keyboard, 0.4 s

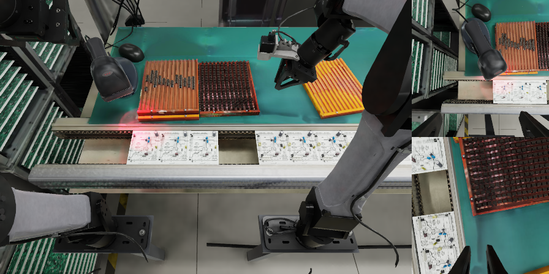R 194 439 435, -41 91 5, 14 1 99, 20. L -275 248 350, -1 87 49, 100 0 1, 92. Camera 569, 0 85 52, 100 0 0

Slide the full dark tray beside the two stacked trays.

esc
